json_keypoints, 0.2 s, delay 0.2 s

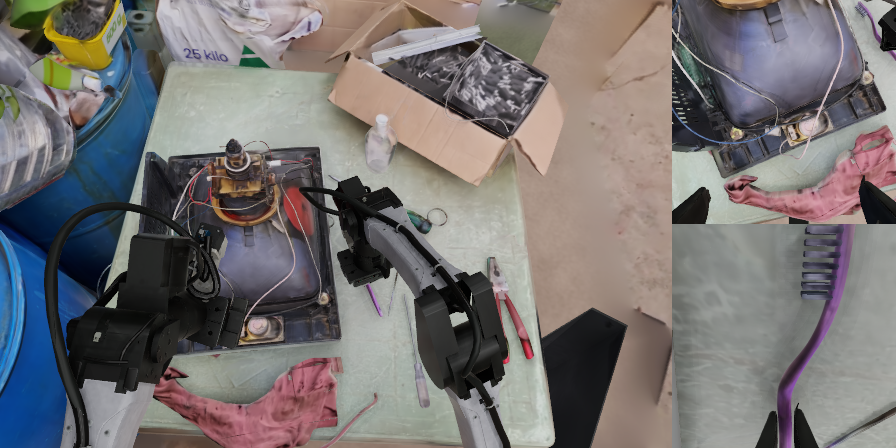R 396 -36 21, -6 -3 -100, 41 -91 0, 9. L 259 203 248, 46 -9 -88, -23 -97 -2, 91. Camera 33 20 931, 47 1 -88, 4 -100 1
{"right": {"points": [403.0, -33.2, 140.7, 389.6, -23.2, 21.0, 401.5, -49.4, 21.0]}, "left": {"points": [203.7, 213.7, 353.8, 246.0, 148.7, 246.8, 272.0, 256.5, 249.0]}}

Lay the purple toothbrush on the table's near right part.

{"right": {"points": [356.5, -85.3, 190.7, 350.9, -76.3, 70.8, 358.2, -94.9, 70.7]}, "left": {"points": [203.8, 213.8, 353.6, 246.2, 148.9, 246.6, 272.2, 256.6, 248.9]}}
